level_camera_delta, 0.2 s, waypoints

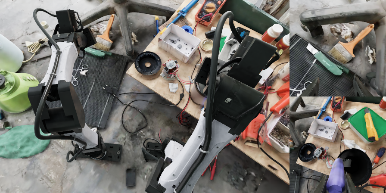R 191 472 253, 12 74 67, 94 13 -31, 27. L -247 686 504, 1 77 64, 93 -25 28, 52. Camera 842, 1 94 33, 100 -1 0

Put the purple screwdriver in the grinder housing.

R535500479498513493490 L484518516485475496499
